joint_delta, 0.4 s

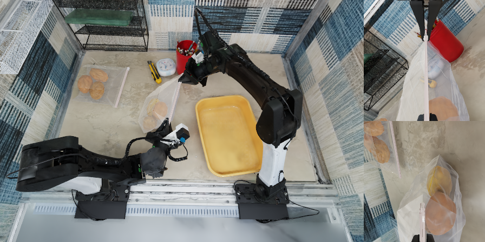R joints 28 117 109 -51 -33 50, 399 13 201, 12 69 -72, -16 -70 -70, 7. L joints -76 80 19 56 -67 41, 218 65 187, 99 -16 -5, -15 -70 -70, 2. Camera -108 20 832, 46 -1 -89, 1 -100 2

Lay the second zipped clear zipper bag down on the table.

R479546562478499486493 L498500499501500498498
